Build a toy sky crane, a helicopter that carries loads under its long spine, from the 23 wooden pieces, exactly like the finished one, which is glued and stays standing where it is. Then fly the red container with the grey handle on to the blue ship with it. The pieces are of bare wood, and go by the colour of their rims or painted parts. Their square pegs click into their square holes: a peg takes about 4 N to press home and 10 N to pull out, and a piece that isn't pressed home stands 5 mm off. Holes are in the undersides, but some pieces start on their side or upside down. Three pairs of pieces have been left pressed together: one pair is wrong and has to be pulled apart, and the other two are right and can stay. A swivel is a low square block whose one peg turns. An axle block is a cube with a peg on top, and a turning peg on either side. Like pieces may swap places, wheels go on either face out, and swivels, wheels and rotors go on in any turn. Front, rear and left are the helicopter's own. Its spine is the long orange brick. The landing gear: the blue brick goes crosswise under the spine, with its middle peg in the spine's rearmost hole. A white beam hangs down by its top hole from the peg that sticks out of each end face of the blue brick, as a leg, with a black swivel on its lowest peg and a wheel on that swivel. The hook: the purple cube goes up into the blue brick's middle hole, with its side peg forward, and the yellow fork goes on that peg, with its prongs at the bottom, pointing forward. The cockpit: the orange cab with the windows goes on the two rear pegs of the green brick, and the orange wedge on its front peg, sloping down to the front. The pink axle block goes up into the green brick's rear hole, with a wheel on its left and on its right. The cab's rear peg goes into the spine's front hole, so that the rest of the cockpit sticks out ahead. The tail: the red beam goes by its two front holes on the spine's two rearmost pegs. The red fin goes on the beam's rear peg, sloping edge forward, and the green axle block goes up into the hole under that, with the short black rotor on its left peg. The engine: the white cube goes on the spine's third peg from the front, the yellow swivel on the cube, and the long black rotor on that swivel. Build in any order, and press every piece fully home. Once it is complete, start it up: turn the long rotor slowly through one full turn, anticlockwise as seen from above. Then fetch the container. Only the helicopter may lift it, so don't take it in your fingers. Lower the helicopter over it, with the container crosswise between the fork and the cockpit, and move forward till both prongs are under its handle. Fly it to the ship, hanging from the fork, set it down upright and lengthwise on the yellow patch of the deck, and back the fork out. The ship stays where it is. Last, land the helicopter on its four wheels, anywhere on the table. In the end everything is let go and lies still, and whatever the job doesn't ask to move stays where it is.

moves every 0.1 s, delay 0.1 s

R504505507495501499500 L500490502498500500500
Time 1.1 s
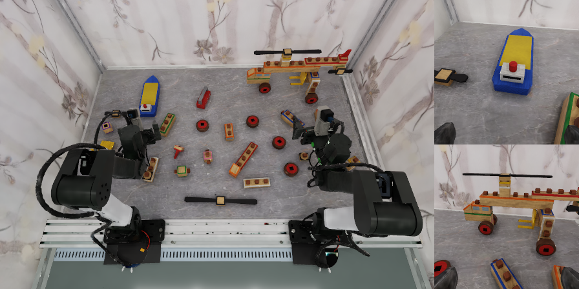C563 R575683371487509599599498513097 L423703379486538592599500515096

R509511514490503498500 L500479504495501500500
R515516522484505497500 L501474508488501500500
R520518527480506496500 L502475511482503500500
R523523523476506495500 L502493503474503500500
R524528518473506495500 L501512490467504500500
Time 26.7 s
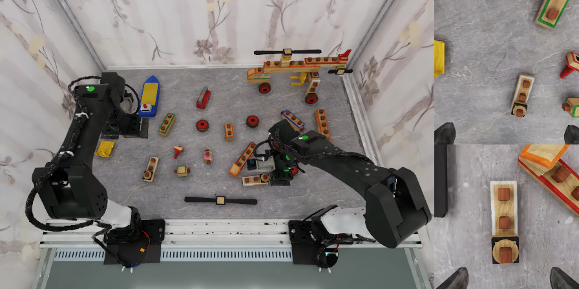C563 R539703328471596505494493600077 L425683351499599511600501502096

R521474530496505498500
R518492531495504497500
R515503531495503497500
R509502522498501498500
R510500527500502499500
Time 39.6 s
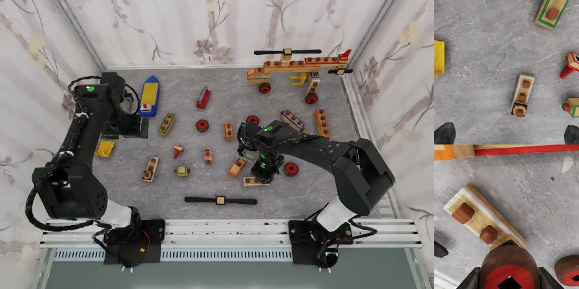C563 R538710325509599492561501580051 L425683351499599511600501502096

hold
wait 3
R501501498500503499490
R502501497500506499490
R502503497500506499490
R502503498500504500490
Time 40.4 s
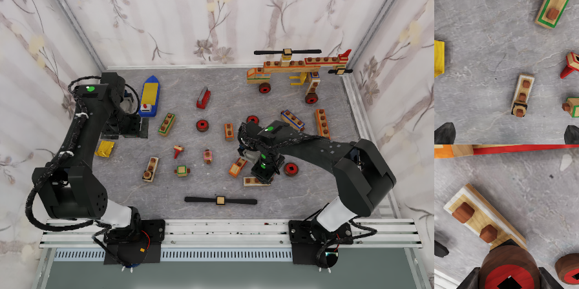C563 R538710325509599492562500578051 L425683351499599511600501502096

R501503499
R500503500
R499503500503502503490
R499503500505502505490
R499504500507501508490
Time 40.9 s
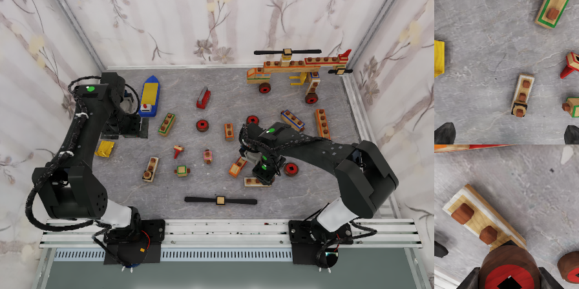C563 R539710324508599493564500577051 L425683351499599511600501502096

R499504501509501511490
R497504502511501513490
R497504502512500515490
R495505503513500516490
R494505504513500516490
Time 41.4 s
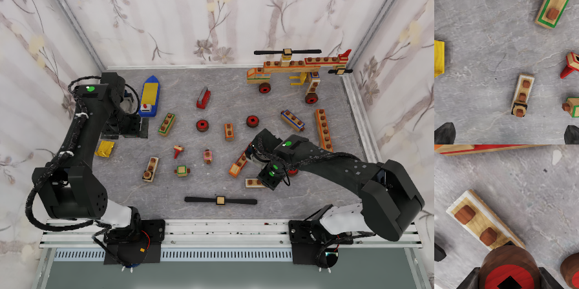C563 R540711322494600508565498576051 L425683351499599511600501502096

R495507503508499511490
R496510502503499506490
R496511501
R497510501499499500490
R497509501499499502490
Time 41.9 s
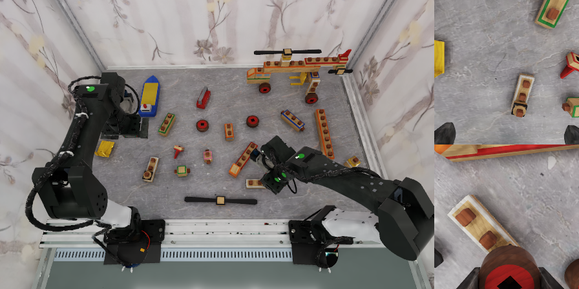C563 R541712322484597516565498576051 L425683351499599511600501502096

R497507501499499504490
R497507501497499502490
R497507501495499500490
R497507501497499496490
R497507500499499494490
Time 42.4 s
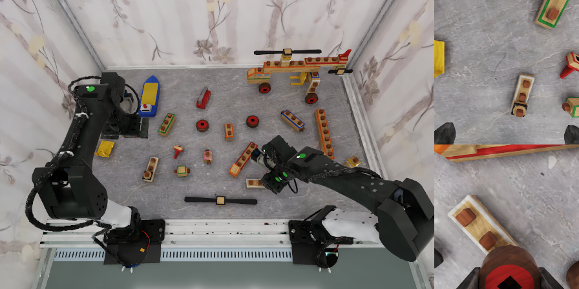C563 R541712322483597515565500576051 L425683351499599511600501502096

R497507501502499496490
R498507501505499498490
R498507502503500502490
R498507502502501505490
R498507502497501504490
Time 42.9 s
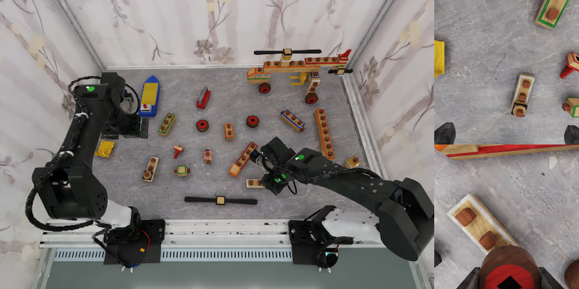C563 R541712322484597518564496576051 L425683351499599511600501502096

R497507501494500503490
R497507501494499499490
R496507501495499495490
R497507501498499496490
R498507501501499499490
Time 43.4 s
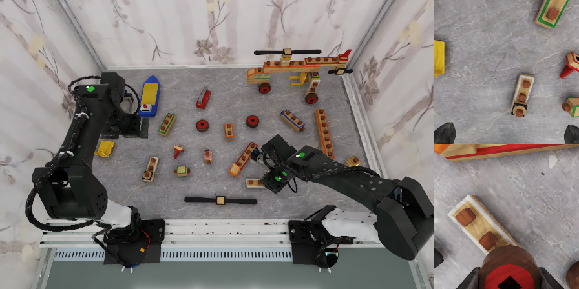C563 R541712322484598514565500576051 L425683351499599511600501502096

R496503503503499501490
R493500506504499502490
R492497507504500502490
R491495509504500503490
R491495508504500503490
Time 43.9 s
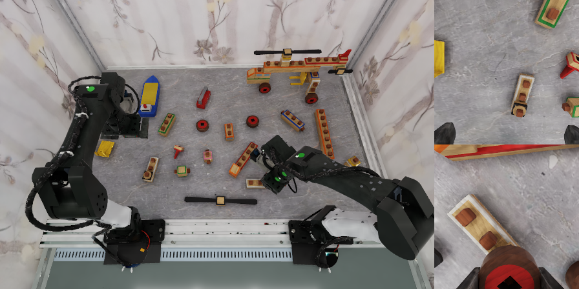C563 R541712322484598515565499576051 L425683351499599511600501502096

R491495508504500503490
R491496508503500503490
R491496508503500502490
R491496508503500503490
R491496508503500503490
R491496508503500503490
R492496507502500502490
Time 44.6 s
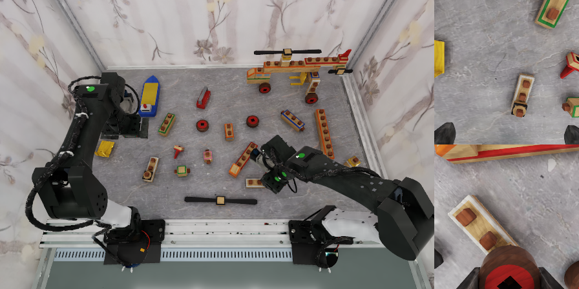C563 R540712323483597516565499576051 L425683351499599511600501502096

R494497506
R496498504
R498499502
hold
hold
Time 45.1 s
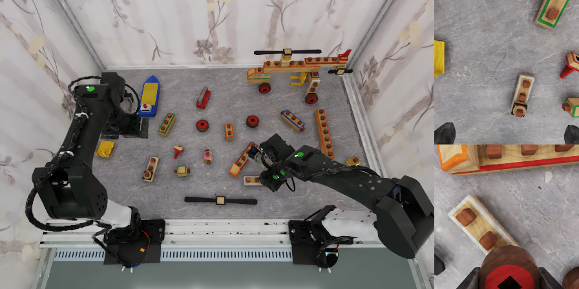C563 R539711324481597518565498576051 L425683351499599511600501502096

hold
R500502500 L509504511501505499482
R500505500 L517507522502510499482
R500504500500500500519 L525510531502515499489
R501504499500500500519 L532509538505518499500
R502503498500500500518 L534507539507519498500
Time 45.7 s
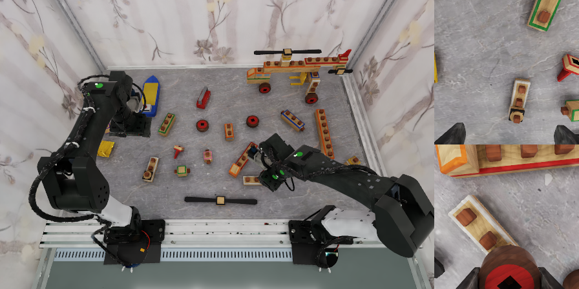C563 R538711325481597518565498576060 L429686356500600509600501494078

R504496496 L535507537507519498500
R506489494 L536508536507519497500
R508481492 L538510535507519497500
R507482493 L529506527506515498500
R509484492 L530506525506515498500
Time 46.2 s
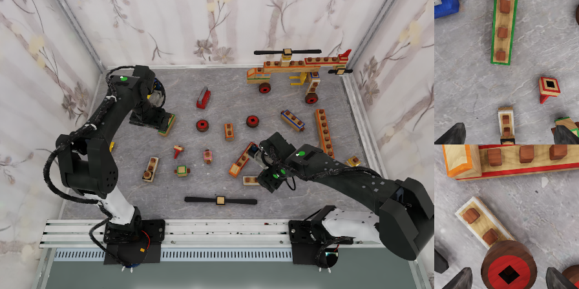C563 R538708325480596520565498576069 L442692367504599512596499472078

R511487490497500498500 L533506525506515497500
R511484490497500498500 L540509528506517497500
R509486492 L533508523505514497500
R508492493 L534509521506514497500
R508499492498499498500 L536509520506515497500
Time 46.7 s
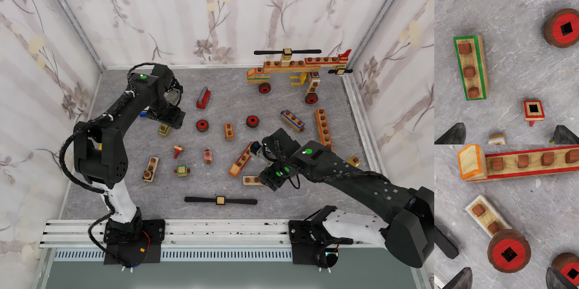C563 R539701324480596520565498576069 L454697373508599514590499456078

R507501493498499498500 L543510522507517497500
R506500495 L537508520506515497500
R506500496 L535508517505514497500
R505500496 L532507516505512497500
R503501497 L532507516505512497500
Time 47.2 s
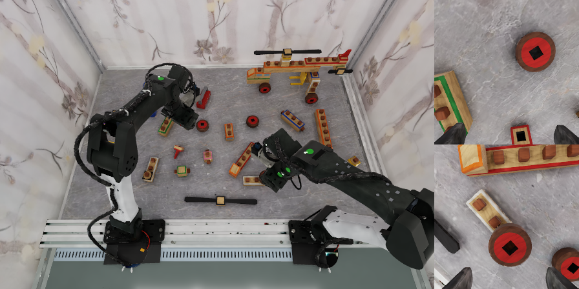C563 R540701322481596519565498576069 L467702378512598515581499442078

R502502498 L532507513505512497500
R501502499 L527505511504510497500
R501502499 L520505511504508497500
R501502499 L516505510504506497500
R500502499 L513506509504504497500
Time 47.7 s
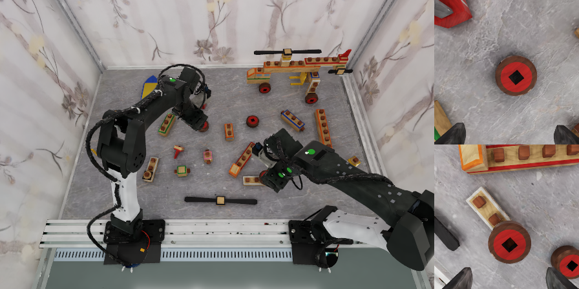C563 R540701322481596518564498577069 L474706380515598516575499434078

R500502499 L513507508503504498500
R500502499 L513509506502504498500
R500502499 L512511504501504498500
R500502499 L511510504501504498500
R500502499 L509506504502503498500
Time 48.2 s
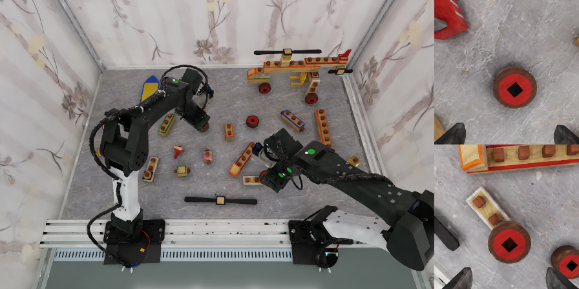C563 R540701322481596518564498577069 L476708382516597517574500433078

R500502499 L508505503501503499500
L507504501501503499500
L507505500500503499500
L506504501501503499500
L506504501
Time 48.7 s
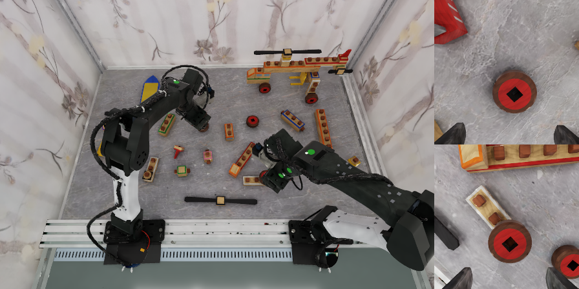C563 R541701322481597518564498577069 L477708382516597518574500433078

L506504500
L504503499
L502503499
hold
hold
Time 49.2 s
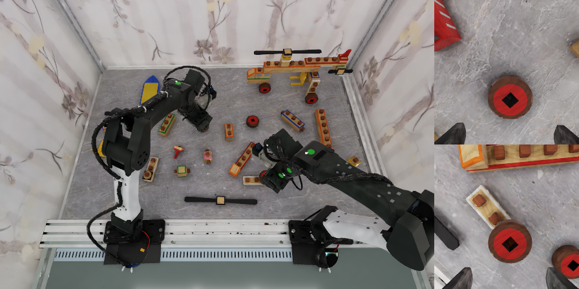C563 R541701322481597518564498577069 L479709382518597518572500431078

hold
hold
L501508502
L504515504
L504516504
L504516504
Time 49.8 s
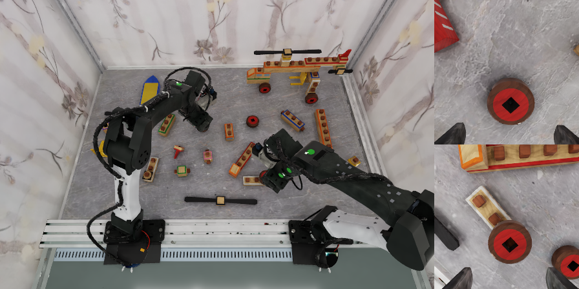C563 R540701322481597518564498577069 L479713383517597518572500431078

L504512504
L504510505
L504508504
L503508503
L503507503
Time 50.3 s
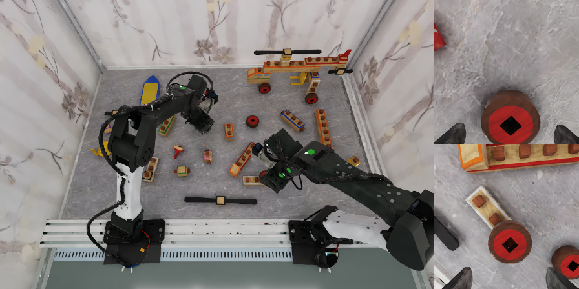C563 R540701322481597518564498577070 L480718384517597518572500430078

L503508503
L503508503
L502507502
L501504501
L501502501
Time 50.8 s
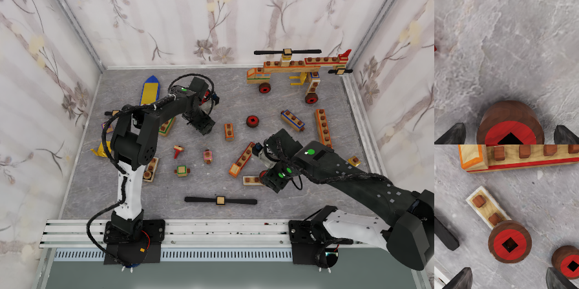C563 R540701322481597518564498577070 L481721384518597518571500430078

hold
hold
hold
hold
L500500500500499500460
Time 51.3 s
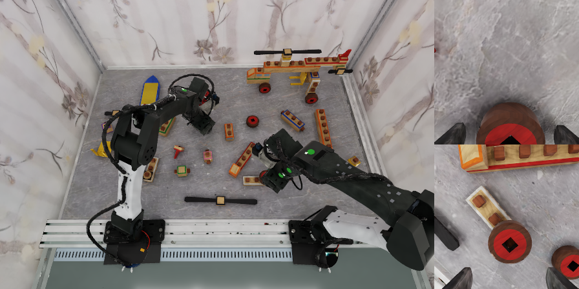C563 R540701322481597518564498577070 L481721385518597518571500430078

L499500500500500500460
L499500500500500500460
L499500500500500500460
L499499500500500500460
L499499500500500500460
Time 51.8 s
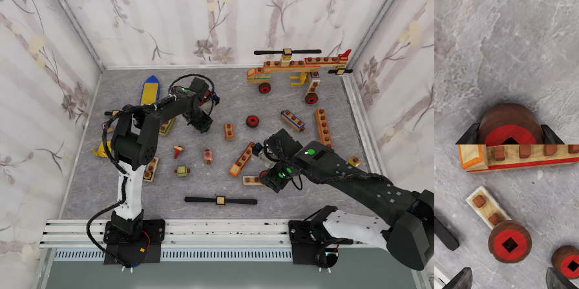C563 R540701322481597518564498577070 L481721385518597518572500430051

L499487500
L499475500
L489466493499501502490
L479458488500502503490
L470458480500502504490
L463460476500503505490
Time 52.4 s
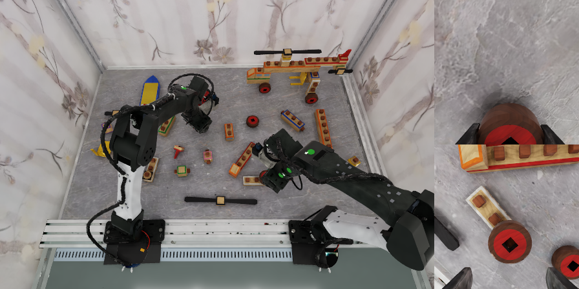C563 R540701322481597518564498577070 L479717381516598514571499430051

L457468473499503506490
L456476470498503507490
L458480467497504508490
L460480467497504508490
L462479467498505507490
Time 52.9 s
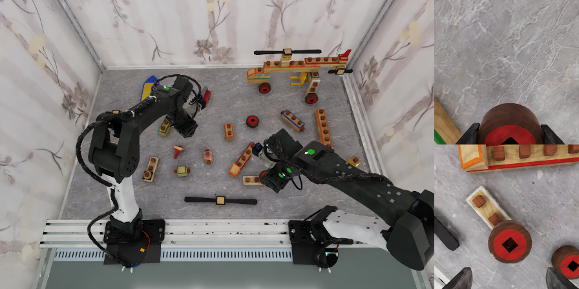C563 R540701322481597518564498577070 L466710371510599511570500428051

L462481465498505507490
L461482463497505507490
L464485461496505508490
L466487459495505508490
L467490457494506508490
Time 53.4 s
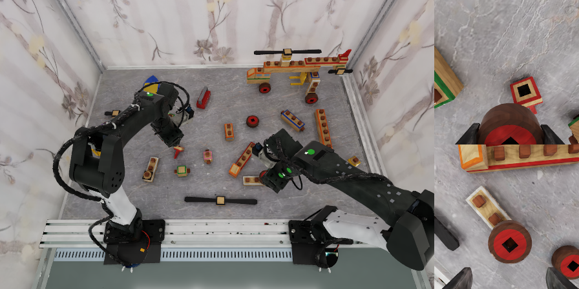C563 R540701322481597518564498577070 L453706359504600507567502426051

L468491455493506508490
L468492455493506508490
L470492456493506508490
L477492467495505506490
L480494471495504506490
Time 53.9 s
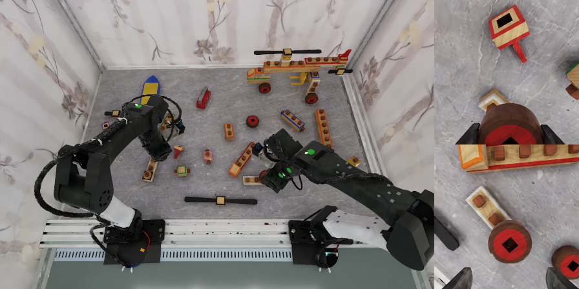C563 R540701322481597518564498577070 L444705344497600499562502422051

L482495474495504505490
L482496473495503505490
L483495475495503504490
L485494479496503504490
L487497483497502503490
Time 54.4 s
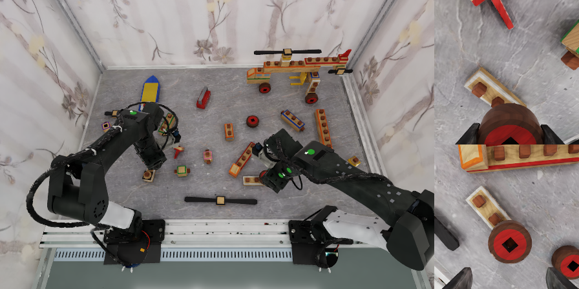C563 R540701322481597518564498577070 L439705336493600495559500420051

L488500485497502503490
L489501487497501503490
L489502490498501502490
L490502491
L491501493
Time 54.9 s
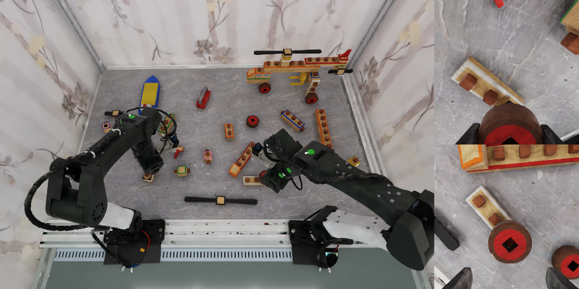C563 R540701322481597518564498577070 L437708332492599492559498419051

L493498495
L494495498
L494495497
L494495497
L494495496
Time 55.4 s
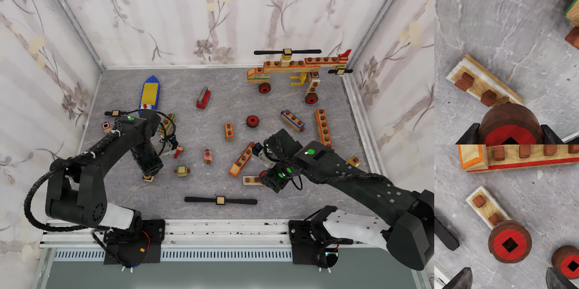C563 R540701322481597518564498577070 L436709332492599492559499419051

L495495496
L496497495
L498499495
L499500496
L499500497
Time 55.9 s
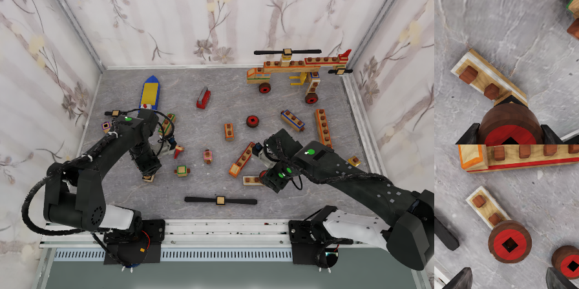C563 R540701322481597518564498577070 L435707331491599493558500419051

hold
hold
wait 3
L499503500
L498505499
L498505499
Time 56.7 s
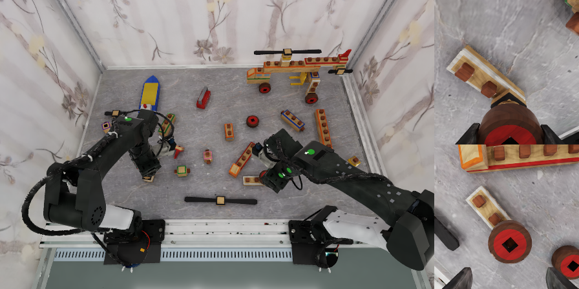C563 R540701322481597518564498577070 L434708330490599491558498419051

L499505502
L500504504
L500505505503501500490
L500505505503501500490
L500504506503501500490
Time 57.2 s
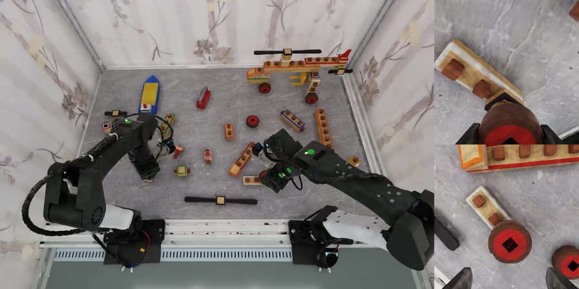C563 R540701322481597518564498577070 L434710328490599490558498419051

L500502506503501500490
L501501506
L501501506
L501501505
L501501505
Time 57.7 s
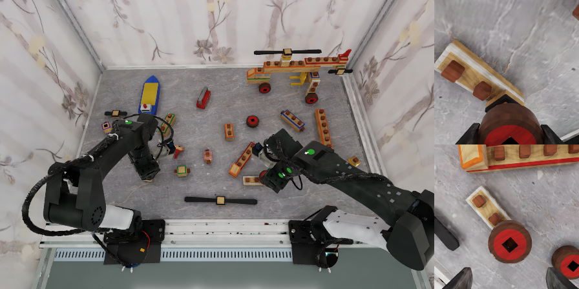C563 R540701322481597518564498577070 L434710329490599491558498418051

L501501504
L501500503
L501500502
hold
hold
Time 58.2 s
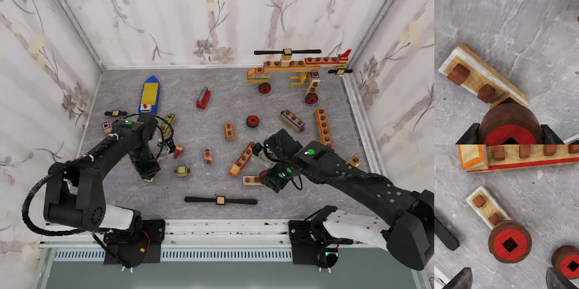C563 R540701322481597518564498577070 L434710330490599492558500418051

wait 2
L498500499
L497501498
L496501497
L495500496
L495499497
L495499497
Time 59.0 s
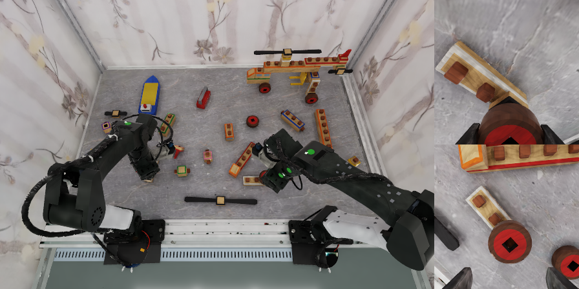C563 R540701322481597518564498577070 L433711329490599492557500418051

L496500497
L497500498
L498500498
L498500499
L498500499
L498500499
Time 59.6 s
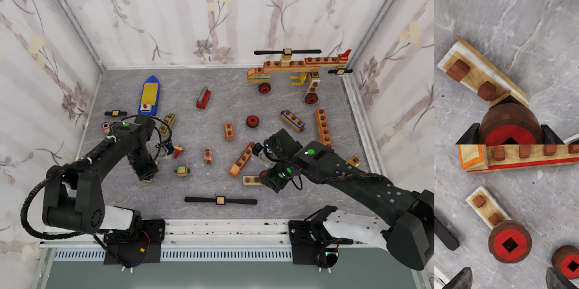C563 R540701322481597518564498577070 L432711329490599493557500418051

hold
hold
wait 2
L499501499500503500490
L498501498500506500490
L497503498500506500490
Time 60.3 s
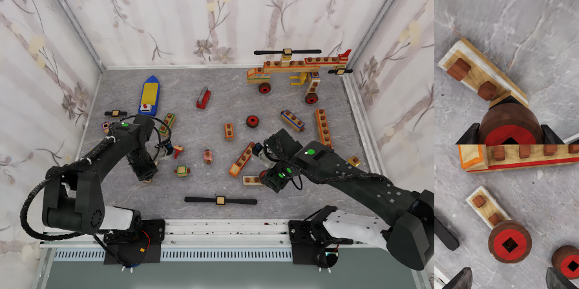C563 R540701322481597518564498577070 L432711329490599493557500418051

L497503499500504500490
L499503500
L500503501
L500503501502501497490
L500504501504500495490
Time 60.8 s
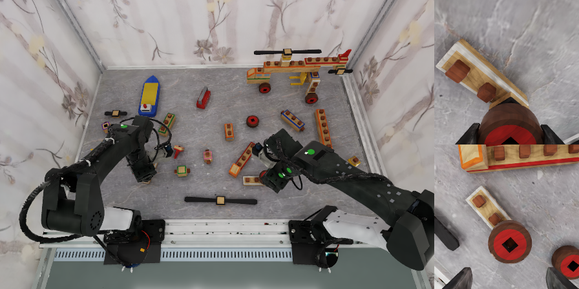C563 R540701322481597518564498577070 L431711328490599493553500415051

L500504501506500491490
L500504501507500488490
L501504500508501485490
L502505500509502484490
L504505501510503482490
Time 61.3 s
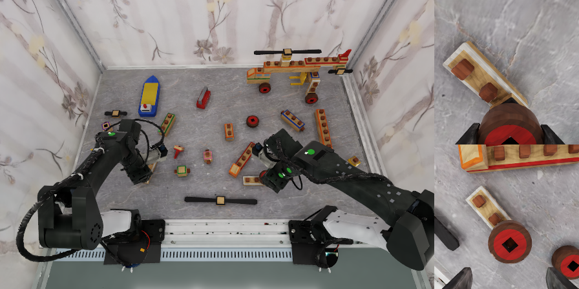C563 R540701322481597518564498577070 L429711328502600503556501417051

L505505501510504482490
L505508499506504487490
L506510498502504492490
L506510497499504496490
L505509496498503497490
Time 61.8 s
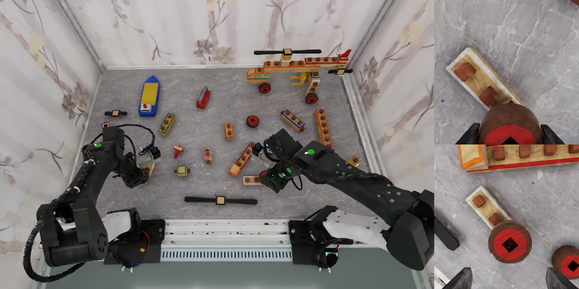C563 R540701322481597518564498577070 L429712327517598512555501417051

L505509496497502495490
L505508496497501493490
L505508496499501495490
L506506497502502497490
L506506497501502501490
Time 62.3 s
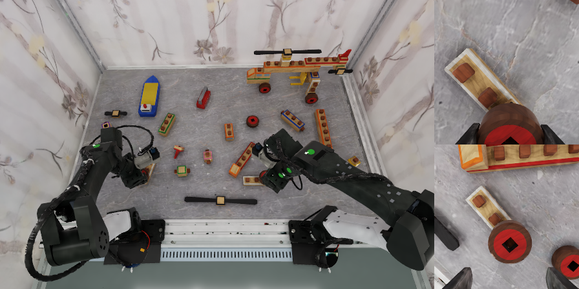C563 R540701322481597518564498577070 L428713327519597514554501416051

L506507497498501503490
L504507497494501503490
L504507497491500501490
L503506498492500497490
L503505498494499494490
